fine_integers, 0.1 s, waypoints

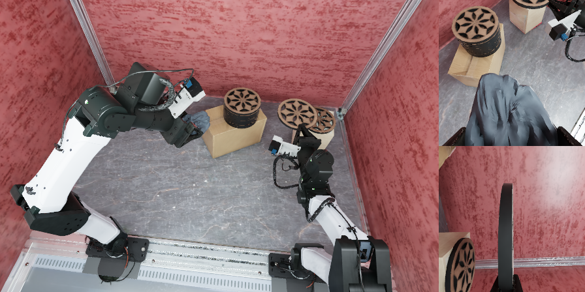R 382 -269 260, 99 10 4, -4 -1 100, 9. L 244 70 399, 47 -55 -69, -76 -65 0, 74. Camera -159 -31 904, 56 3 -83, 10 -99 3
38184,-26877,25981,11369,12513,13019,932,24367,6981,39931,23777,-11010,10172,7357

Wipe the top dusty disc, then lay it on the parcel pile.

35809,-23531,26253,11079,13655,13611,0,24317,6997,39932,23780,-11100,10116,3224
